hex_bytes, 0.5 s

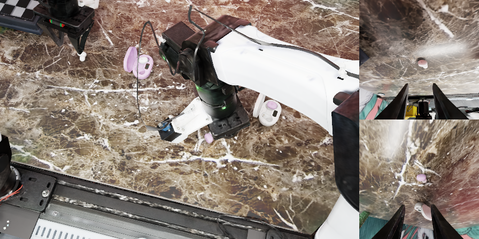R 87 630 279, 22 98 1, -34 7 94, 46. L -237 638 471, -11 97 -23, 92 1 -40, 46. Camera 700, 0 91 42, 100 0 0

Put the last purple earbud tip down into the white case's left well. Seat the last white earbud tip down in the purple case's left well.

86F7FD8838027FB7EC82680080A80180080080080F
